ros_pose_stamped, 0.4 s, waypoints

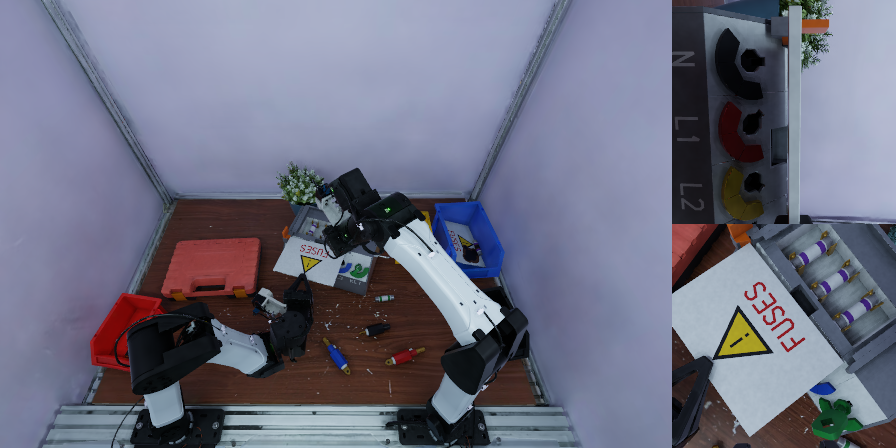R 330 -64 291, 45 33 -83, 59 -81 0, 31. L 310 28 144, 100 -4 -4, 4 -1 100, 4. Camera -117 -69 877, 64 1 -77, 0 -100 -1
right_pose: {position: {x: 0.3295, y: -0.0644, z: 0.2914}, orientation: {x: -0.910, y: -0.294, z: -0.278, w: 0.092}}
right_gripper: {position: 0.0314}
left_pose: {position: {x: 0.3104, y: 0.0279, z: 0.1441}, orientation: {x: 0.522, y: 0.499, z: 0.480, w: 0.499}}
left_gripper: {position: 0.0039}

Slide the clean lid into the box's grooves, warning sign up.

right_pose: {position: {x: 0.3295, y: -0.0646, z: 0.2915}, orientation: {x: -0.909, y: -0.294, z: -0.280, w: 0.092}}
right_gripper: {position: 0.0315}
left_pose: {position: {x: 0.3171, y: 0.0241, z: 0.1406}, orientation: {x: 0.522, y: 0.497, z: 0.479, w: 0.501}}
left_gripper: {position: 0.0000}
